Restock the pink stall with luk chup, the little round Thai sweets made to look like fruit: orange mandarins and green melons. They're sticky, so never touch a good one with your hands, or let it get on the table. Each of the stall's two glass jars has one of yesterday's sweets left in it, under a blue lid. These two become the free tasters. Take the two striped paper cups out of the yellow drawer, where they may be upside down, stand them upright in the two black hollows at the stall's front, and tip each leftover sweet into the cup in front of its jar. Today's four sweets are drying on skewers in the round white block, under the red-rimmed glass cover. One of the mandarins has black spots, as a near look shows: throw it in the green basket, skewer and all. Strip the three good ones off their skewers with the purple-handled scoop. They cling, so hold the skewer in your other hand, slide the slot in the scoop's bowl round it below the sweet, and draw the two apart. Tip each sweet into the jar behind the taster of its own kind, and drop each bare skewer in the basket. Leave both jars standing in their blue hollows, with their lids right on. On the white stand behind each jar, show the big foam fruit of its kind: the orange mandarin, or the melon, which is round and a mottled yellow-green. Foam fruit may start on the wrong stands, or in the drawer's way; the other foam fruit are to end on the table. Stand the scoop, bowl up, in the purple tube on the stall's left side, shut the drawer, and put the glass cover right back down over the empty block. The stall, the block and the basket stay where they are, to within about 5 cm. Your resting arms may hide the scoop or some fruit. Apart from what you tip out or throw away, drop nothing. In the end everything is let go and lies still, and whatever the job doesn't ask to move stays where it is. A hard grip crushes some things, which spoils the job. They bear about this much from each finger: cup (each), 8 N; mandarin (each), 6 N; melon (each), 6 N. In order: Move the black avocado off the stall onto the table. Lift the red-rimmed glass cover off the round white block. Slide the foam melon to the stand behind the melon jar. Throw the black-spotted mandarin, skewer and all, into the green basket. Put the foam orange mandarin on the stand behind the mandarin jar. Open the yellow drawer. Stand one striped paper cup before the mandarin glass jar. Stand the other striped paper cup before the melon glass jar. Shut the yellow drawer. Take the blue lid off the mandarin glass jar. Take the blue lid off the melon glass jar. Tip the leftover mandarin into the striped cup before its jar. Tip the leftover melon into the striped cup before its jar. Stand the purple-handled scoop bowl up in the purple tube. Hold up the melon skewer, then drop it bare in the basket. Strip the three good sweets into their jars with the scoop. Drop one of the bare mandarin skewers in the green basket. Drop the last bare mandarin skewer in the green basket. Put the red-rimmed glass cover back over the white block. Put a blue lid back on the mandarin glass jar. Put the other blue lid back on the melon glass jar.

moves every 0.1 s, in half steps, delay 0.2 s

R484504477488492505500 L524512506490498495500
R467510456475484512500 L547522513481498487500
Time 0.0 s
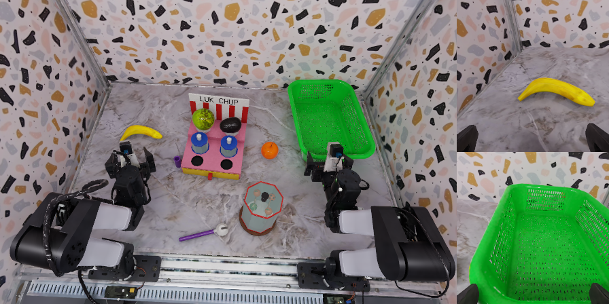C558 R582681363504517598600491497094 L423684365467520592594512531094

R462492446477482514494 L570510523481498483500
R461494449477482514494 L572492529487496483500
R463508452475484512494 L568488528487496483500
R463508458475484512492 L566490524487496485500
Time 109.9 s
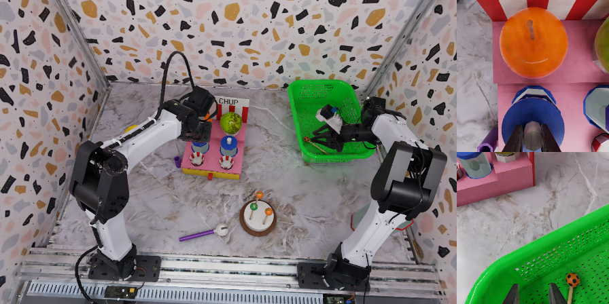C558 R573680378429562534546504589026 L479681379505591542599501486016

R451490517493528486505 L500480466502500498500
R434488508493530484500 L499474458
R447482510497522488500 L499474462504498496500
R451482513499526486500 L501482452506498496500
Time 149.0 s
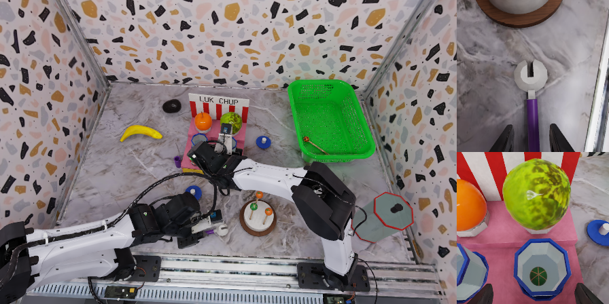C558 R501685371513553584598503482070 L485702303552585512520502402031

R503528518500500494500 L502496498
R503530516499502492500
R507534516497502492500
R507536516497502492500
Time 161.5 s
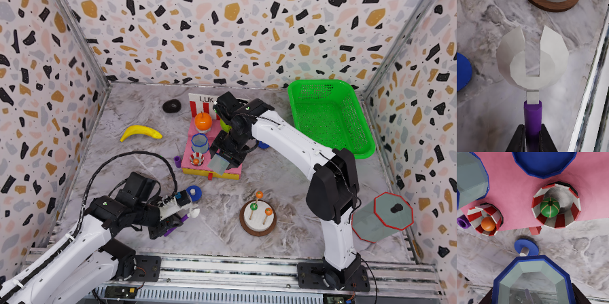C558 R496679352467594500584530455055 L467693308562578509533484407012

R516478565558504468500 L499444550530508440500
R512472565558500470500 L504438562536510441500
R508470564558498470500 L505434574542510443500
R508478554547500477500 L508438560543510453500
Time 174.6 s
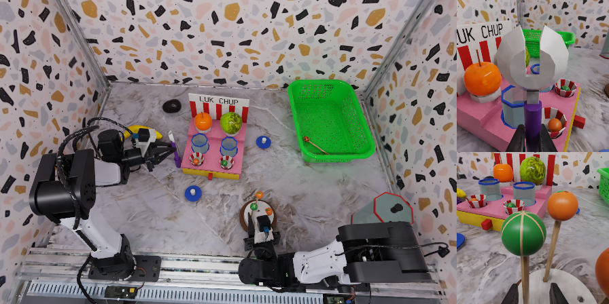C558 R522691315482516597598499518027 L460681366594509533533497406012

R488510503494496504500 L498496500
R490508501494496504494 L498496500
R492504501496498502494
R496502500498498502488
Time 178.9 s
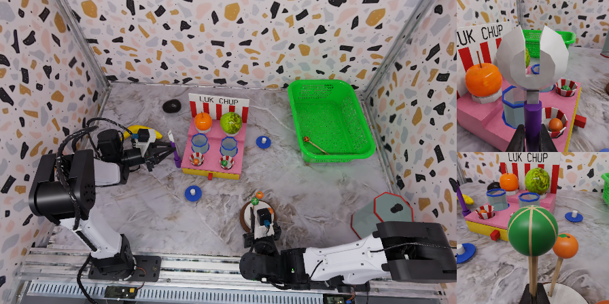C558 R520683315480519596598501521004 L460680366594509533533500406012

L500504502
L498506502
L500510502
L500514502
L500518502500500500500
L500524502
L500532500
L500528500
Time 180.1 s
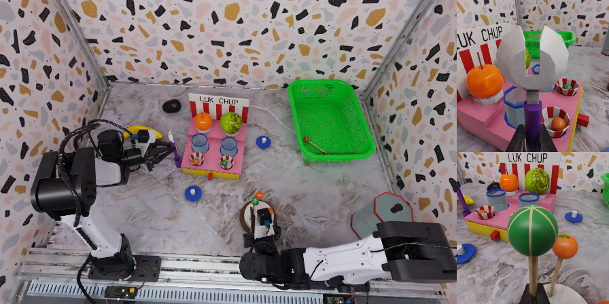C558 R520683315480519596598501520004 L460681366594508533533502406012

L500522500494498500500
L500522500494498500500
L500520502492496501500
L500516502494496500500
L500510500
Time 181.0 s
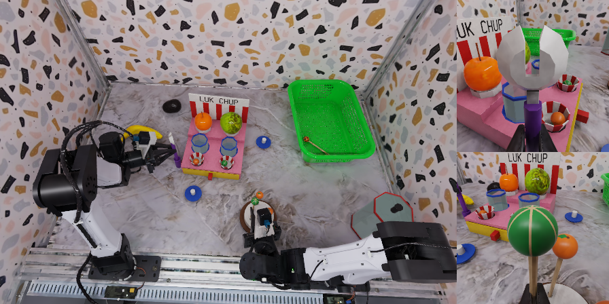C558 R520683315480519596598501520004 L460684366594508533533500406011

hold
L500508502504500500500
L500518502506500502500
L500532502504500500500
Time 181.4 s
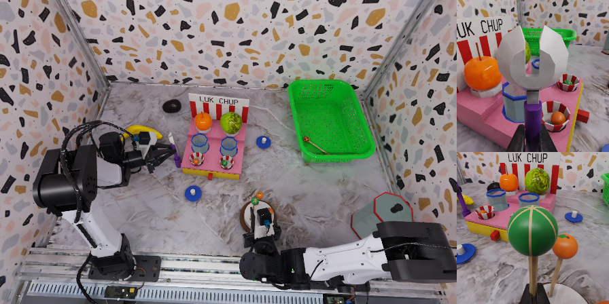C558 R520683315480519596598501520004 L460684366594508533534500406011

L500538502500500500500
L500526500
L500508500
L500498500504502500521
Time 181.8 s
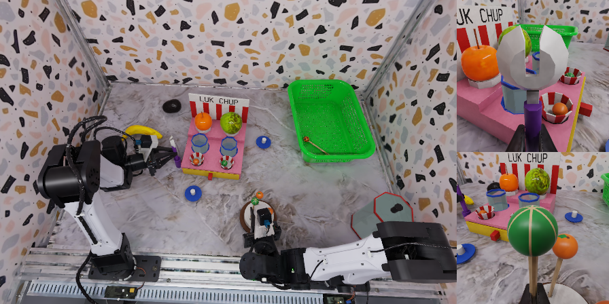C558 R520683315480519596598501520004 L460689366594509534534498406012

L500496500504502500521
L502496498504502500514
L502498498
hold
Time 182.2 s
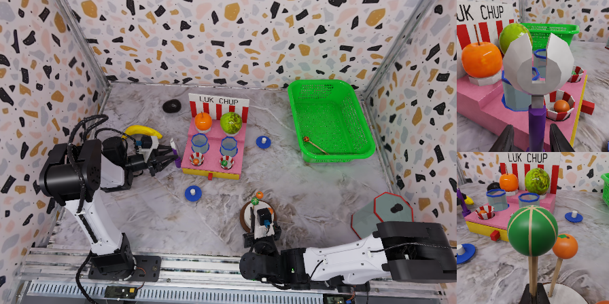C558 R520683315480519596598501520004 L460690366593509535535499406031

hold
hold
hold
L487506485496506498500
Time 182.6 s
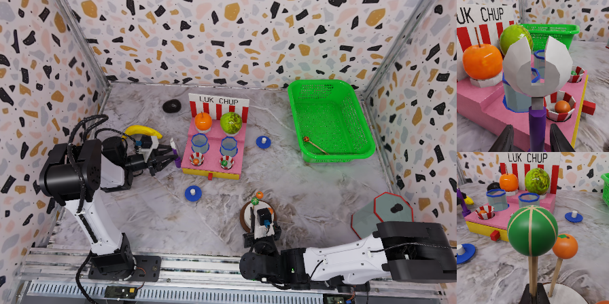C558 R520683315480519596598501520004 L460690367593508535535501406031

L472512472494508498500
L456504475496502500500
L449486483502496502500
L466480496501486510500
L484488505495476516500
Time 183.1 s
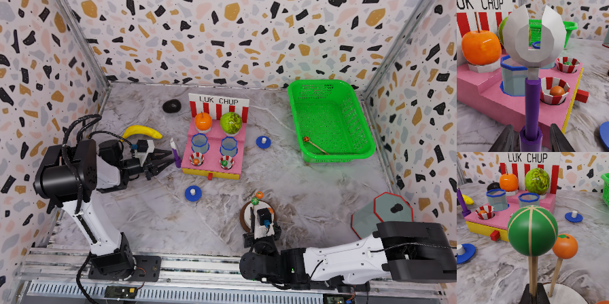C558 R520683315480519596598501520004 L455693364593510535535497406031

L498496504489466521500
L500504500484456525500
L498498504486450525500
L495492510488446525500
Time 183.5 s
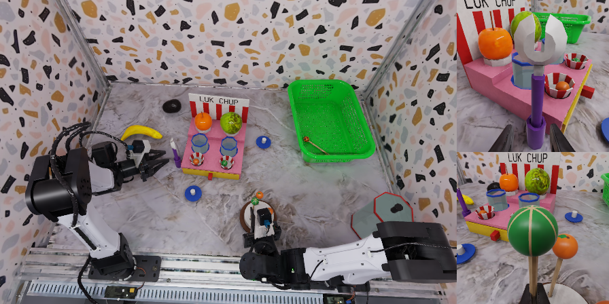C558 R520683315480519596598501520004 L452691363589516543543498410031

L489492513487442521500
L485496513485440519500
L483496511487436515500
L481496509487434511500
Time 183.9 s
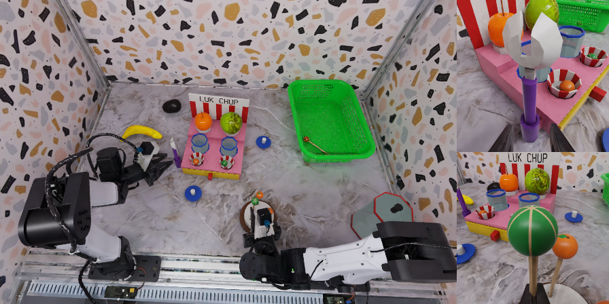C558 R520683315480519596598501520004 L455691361574531560563499423031

L477498510486432507500
L471498512488430505500
L471496510492430503500
L470496506494432500500
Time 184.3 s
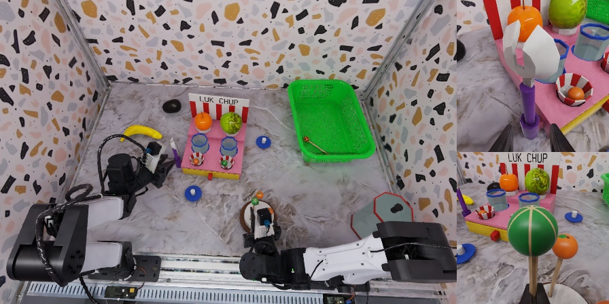C558 R520683315480519596598501520004 L456690360555538575580501441031

L470494506498432500500
L468492506502432498500
L468488504506432496500
L466484504510432495500
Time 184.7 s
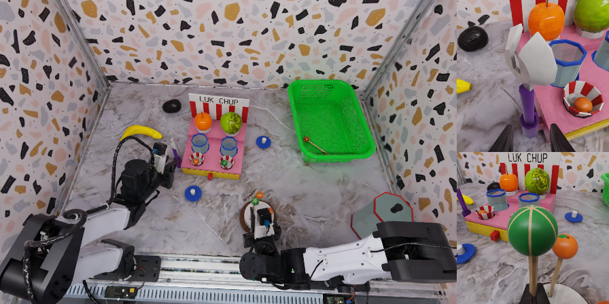C558 R520683315480519596598501520004 L458689360535541584592501462031

L468480504514432493500
L470476506520432493500
L475464510526432492500
L481454513531432490500
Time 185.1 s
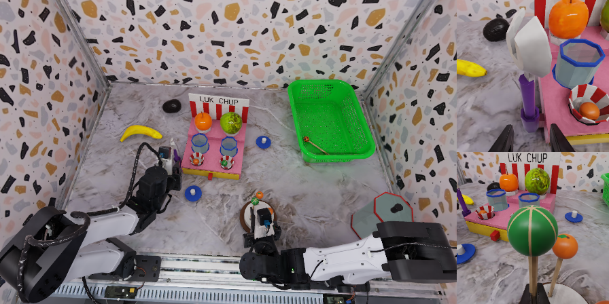C558 R520683315480519596598501520004 L459691358513541590599502484031

L485446515537432490500
L487448509540434491500
L486454505540438495500
L488458501538444497500
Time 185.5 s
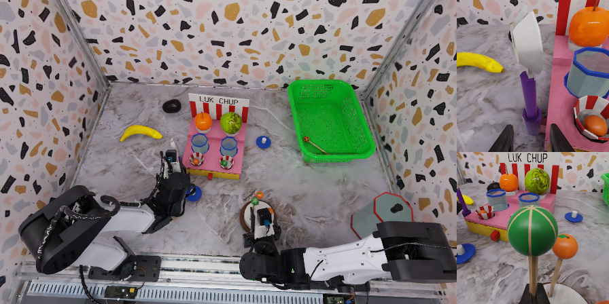C558 R520683315480519596598501520004 L461691359490533594600504509031

L484462499532454496500
L488466499526466496500
L490472499520476495500
L500480500516482497500
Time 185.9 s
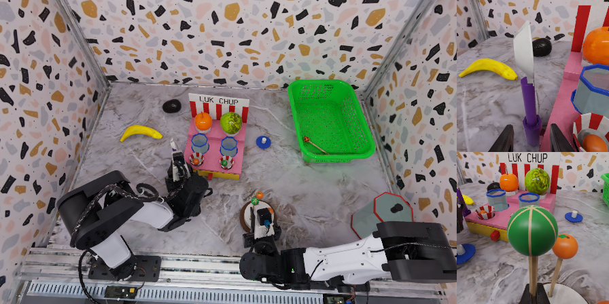C558 R520683315480519596598501520004 L462690359471521593596504529031

L506486502512486497500
L506486502510488497500
L502484500508490497500
L496484498508490497500
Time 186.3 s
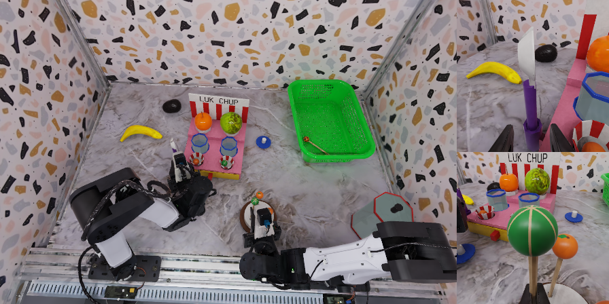C558 R520683315480519596598501520004 L463689359466517593594503534031

L496486498506490498500
L496486500506492498500
L496486500506492500500
L496490498504494502500
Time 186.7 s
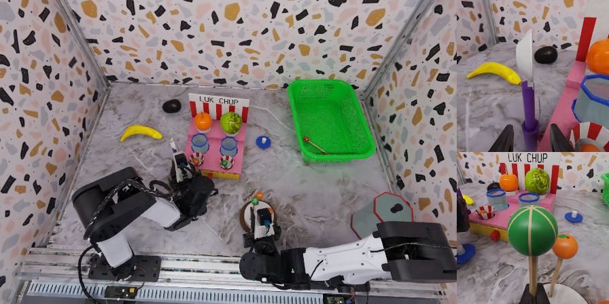C558 R520683315480519596598501520004 L463689359465516592594502535031

L496494498
L498496500
hold
hold
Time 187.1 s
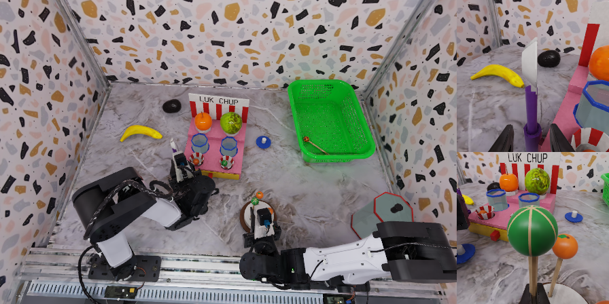C558 R520683315480519596598501520004 L463687359462514592592500538031

hold
hold
hold
L496496524500504500500
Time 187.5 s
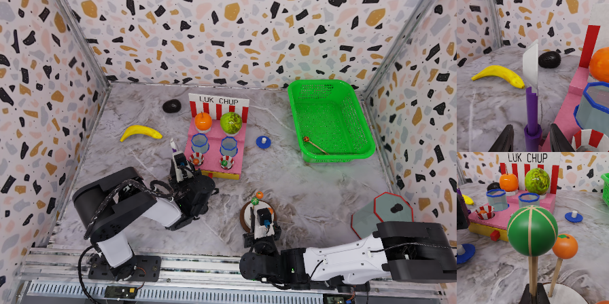C558 R520683315480519596598501520004 L463687359462513592592500538031

L489490551502506500500
L484494555500504498500
L481496549500502498500
L496496528
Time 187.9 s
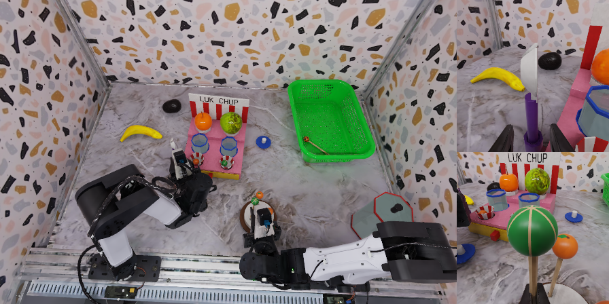C558 R520683315480519596598501520004 L461687363461513591592502539031

L503500514
L505502508
L504502506
L502502506
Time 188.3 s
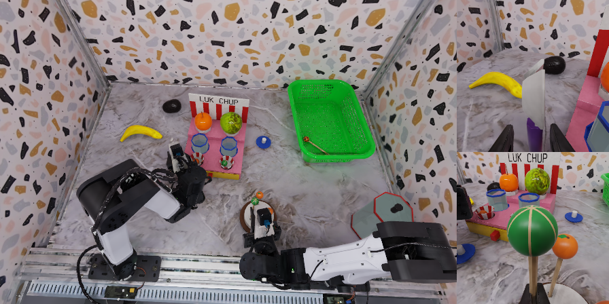C558 R520683315480519596598501520004 L459686367461513591592501540031

L502504504
L500502504500502498494
L500502502500502500494
L500502502500500500488
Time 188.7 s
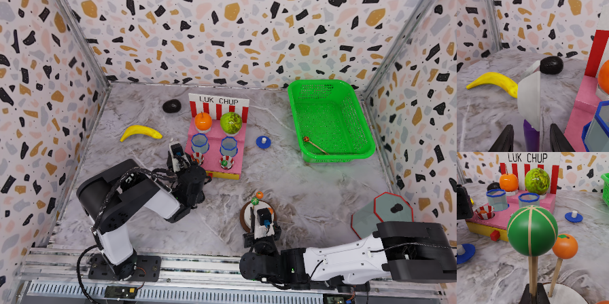C558 R520682315480519596598501520004 L459686367462513592592501538031

L500502500500500500488
L498500500498500500488
L498500500500500500491
L498500498500500500492
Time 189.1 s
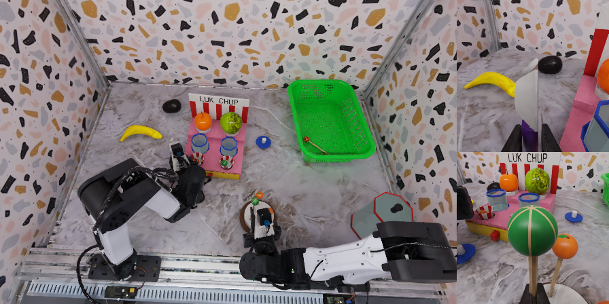C558 R520682315480519596598501520004 L460687368463513592593501538015

L500500498500500500493
L500500498500500500494
L500500498500500500495
L500500498500500500504
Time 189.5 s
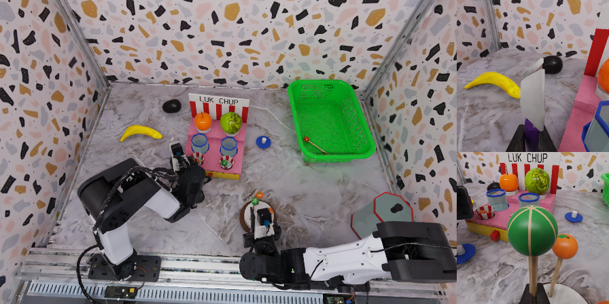C558 R520682315480519596598501520004 L459687368462513592593501538011

hold
hold
hold
hold
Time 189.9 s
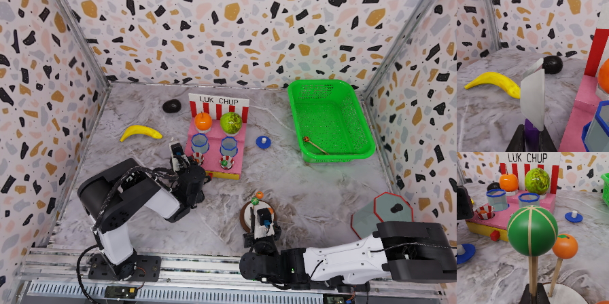C558 R520682315480519596598501520004 L459687368462513592593501538011

L500492498498500502500
L498486496494500504500
L498476496494500504500
L498466498496498504500
L498464498496498504500
L498462500496498506500
L496458498496496506500
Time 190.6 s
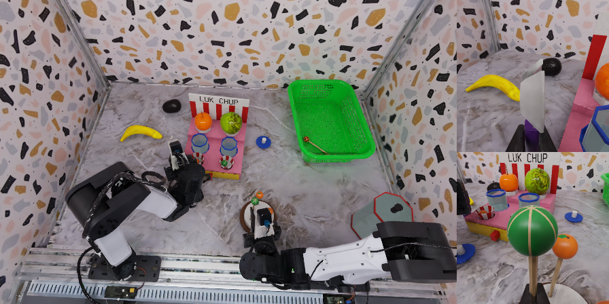C558 R520682315480519596598501520004 L459684367463514592593501537011

L496456498496496506500
L498444500500496502500
L498432502504496498500
L498446502504496498500
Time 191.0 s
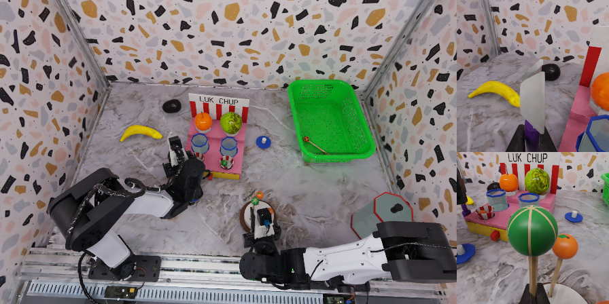C558 R520682315480519596598501520004 L460677367464515592593502536011

L498466502
L496486500
L496492500
L496488500
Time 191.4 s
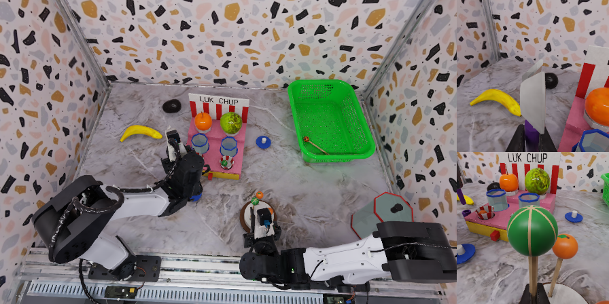C558 R520682315480519596598501520004 L460671367464514592593500536011

L498488502
L498486502
L498488502
L498492500
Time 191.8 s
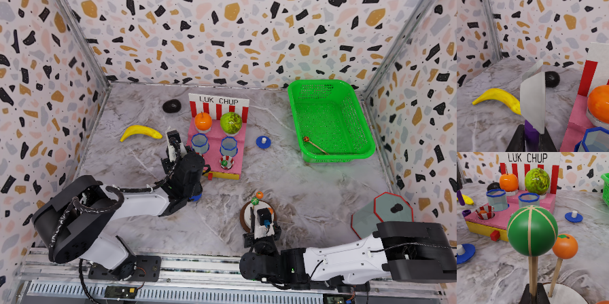C558 R520682315480519596598501520004 L459671367463515592593502537011

L498496500
hold
hold
hold
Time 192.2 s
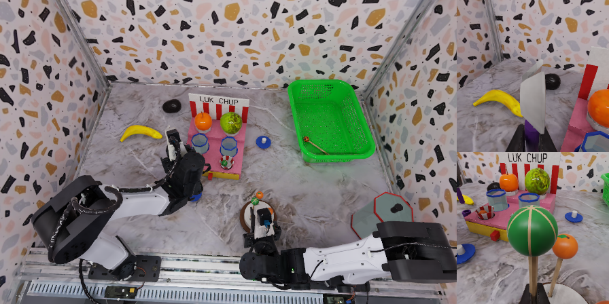C558 R520682315480519596598501520004 L459670368462514592593501538011

R492490505500498494500 L515510491490510495500
R483480509499496490500 L531522482477522489500
R465456516497494490500 L545518477473530484500
R453440519497490490500 L551520477471534480500
R453442519495490490500 L549526479471530484500
R461442523495482488500 L549530477471530484500
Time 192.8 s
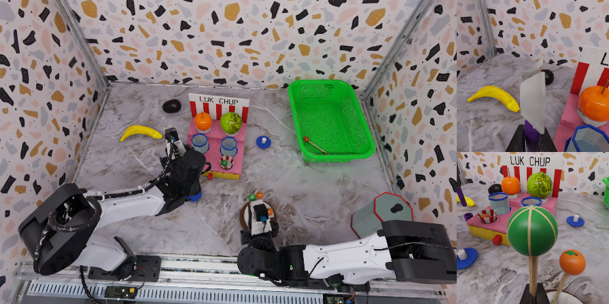C558 R517678317479520596598500521004 L462668366469521593595497532011

R466444528495476488500 L550528475471532484500
R468440532495474488500 L550524475473532482500
R476438536498466494500 L556516472470536478500
R487440539498458498500 L564512470468538474500
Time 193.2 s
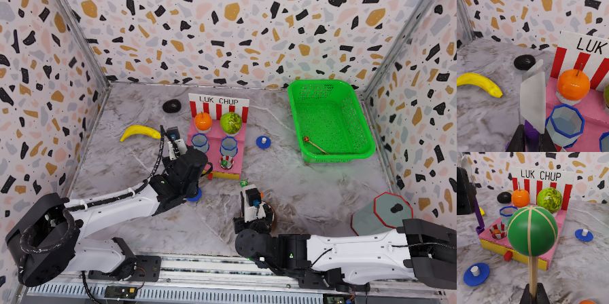C558 R512668322475522594597500526004 L467669363484533593598491520011

R507454538498456500500 L568510465466542472500
R510466531498454502500 L570510463464544470500
R509490519498452498500 L570512461464544470500
R511506513498452496500 L572512461464546470500
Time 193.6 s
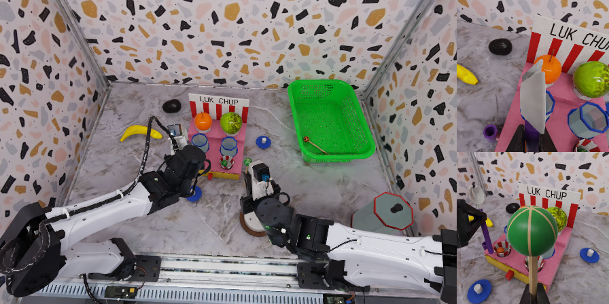C558 R514657331465522591594503535004 L474667360501543590598481508011

R511510507498454496500 L568508461464544470500
R508508505498454496500 L568502461466544470500
R508506503500454498500 L570496461468544468500
R508508501500454498500 L571494459468544466500
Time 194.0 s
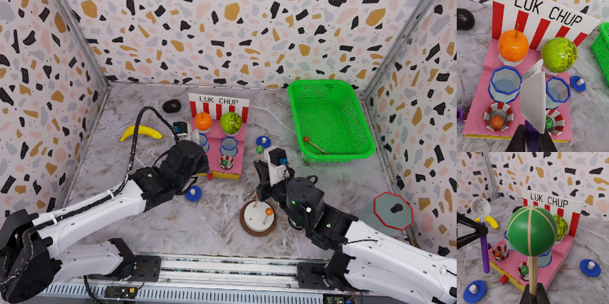C558 R521654338453521585588505548004 L483667356525554580594468493011

R508508501502454498500 L569492459468544466500
R506504502504454500500 L567492457468544466500
R511502507510456501500 L567492457466546468500
R511502513516456501500 L567496455466546468500
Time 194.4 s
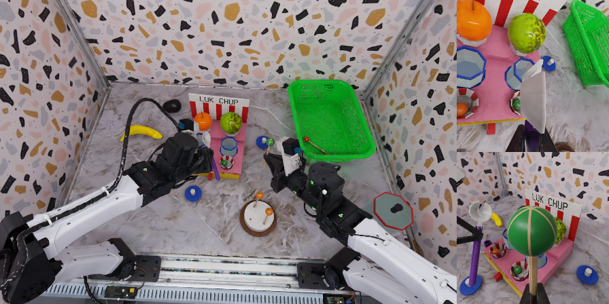C558 R529653343441521578580506559004 L492664351549559564585450480011

R517514521522460501500 L565500458466544470500
R520524525526462500500 L561500458468542472500
R513522519526468500500 L552498466474536476500
R509528513518476499500 L548492471476532476500
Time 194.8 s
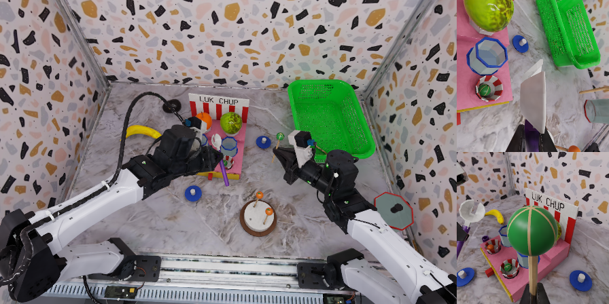C558 R536657350433520572573504568004 L499663346567559545573436475011

R509532511512484499500 L546488473478530475500
R517548515504492500500 L548484475480530475500
R511542509 L539484481487524479500
R502520500504494500500 L545482481484528475500
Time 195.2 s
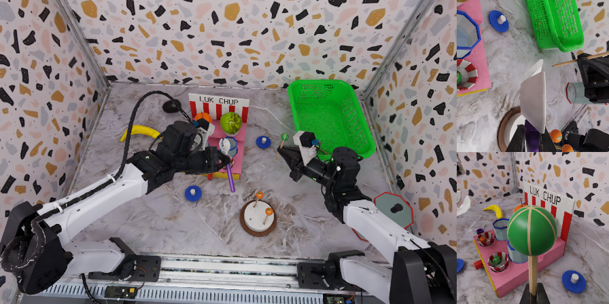C558 R541664355429518568569502572004 L504663342577557529563427474011

R492496495510492499500 L551478479480534469500
R491494493508494499500 L558478474474540466500
R493498492506494500500 L560476470472542464500
R493500492504494500500 L562472462472544464500
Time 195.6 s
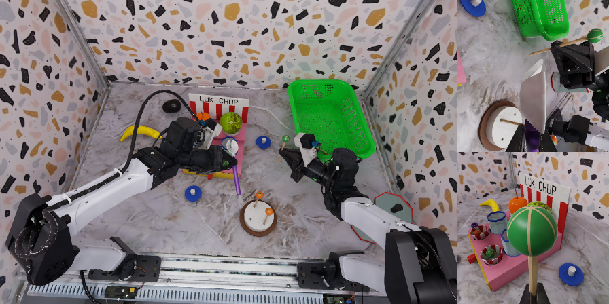C558 R542668356429519568569503572004 L509661340585551516553419474011

R493500492504494500500 L561468458473546462500
R496502496 L559466458473548462500
R498504498 L559466456473548460500
L555466458473548462500
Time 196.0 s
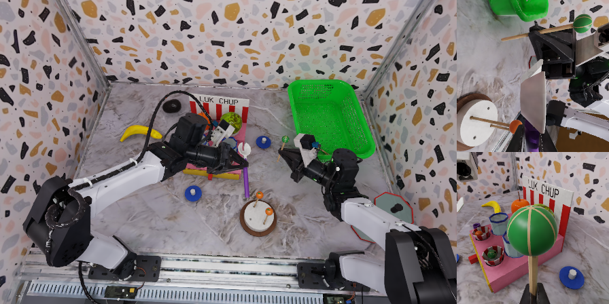C558 R542668355428517567568501573004 L517660337592539495538410479011

R500506500 L555464454473550462500
R500504500 L551464455475548462500
L547468453478548463500
L541482459478540471500
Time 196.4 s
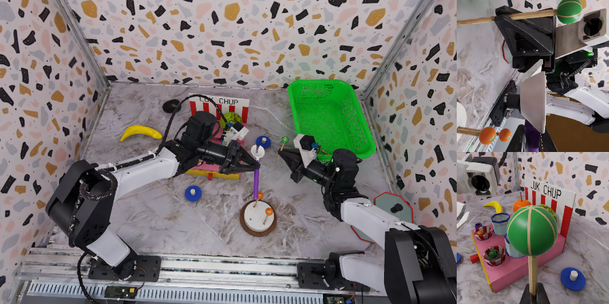C558 R541668355427517566567500574004 L525657335594522475520403488011

L536494466481534479500
L535498478487526485500
L533496488495520488500
L530498492499516492500
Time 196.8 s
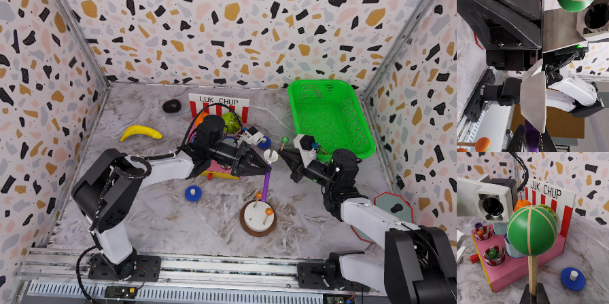C558 R541668355427517566567500574004 L531657331592507461508400499011

L521502491502514494500
L514508495500512496500
L510514497498512498500
L510516501498510500500
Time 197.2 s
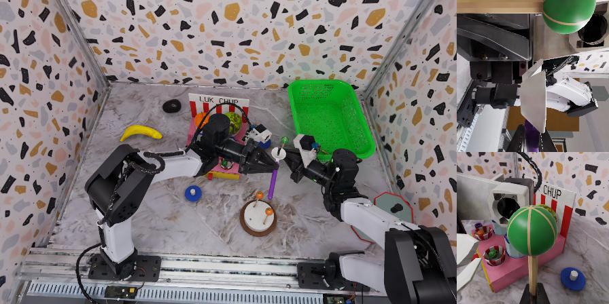C558 R541668355427517566567500574004 L536655332590503458503400499011

L508514503500510500500
L506516504500508500500
L506520502498510502500
L504524496498510502500
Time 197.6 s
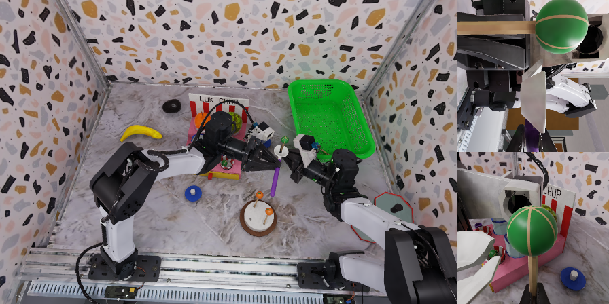C558 R541668355427517566567500574004 L537654334590503457502400499011

L502526494498510502500
L499524492498508502500
L499524492498508502500
L499524492498508502500
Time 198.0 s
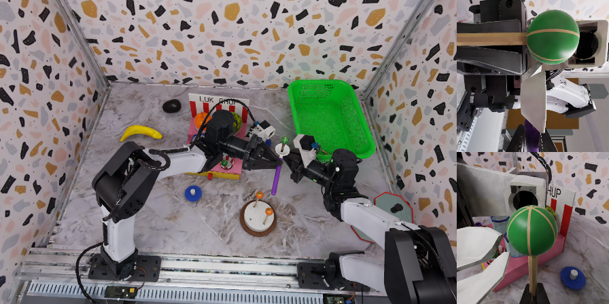C558 R542668355427517566567501574004 L538654335590503456502400499011

L499522492498508502500
L500512494
L500504494
hold
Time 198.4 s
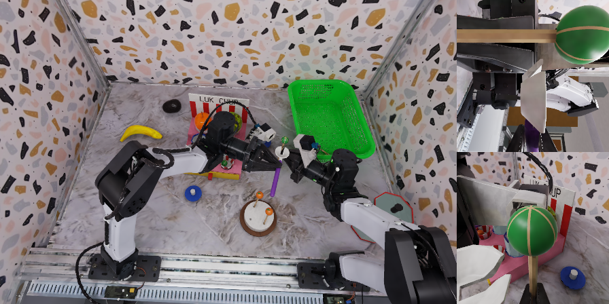C558 R542668355427517566567501574004 L538657334589503454503400500011

hold
hold
hold
L500500506
